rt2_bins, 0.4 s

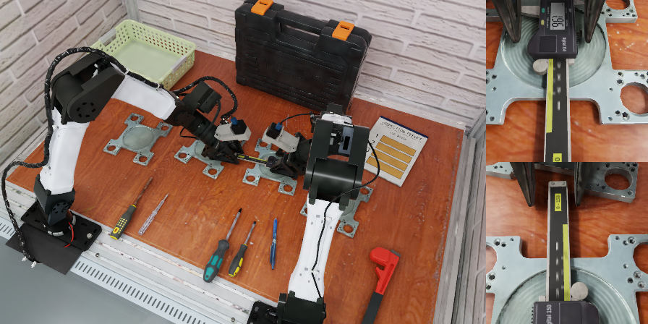R 389 -109 20, -9 71 -70, 99 12 0, 55. L 367 -2 14, 9 -77 -64, -99 -12 2, 35. Camera -236 -295 882, 55 25 -80, 42 -91 0

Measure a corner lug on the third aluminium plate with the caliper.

0 129 128 128 127 128 128 97 130 129 128 131 127 129 155
